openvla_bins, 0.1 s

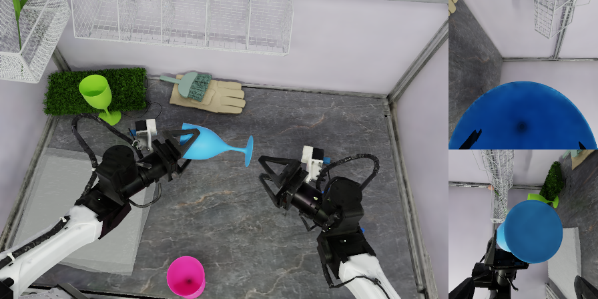R 91 47 720, -77 -52 37, 10 48 87, 90. L -74 -13 745, 77 -49 41, 15 -48 -86, 79. Camera 913, 2 -47 -88

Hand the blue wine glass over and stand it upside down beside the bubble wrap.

126 127 127 127 125 129 254 127 126 128 127 130 126 188
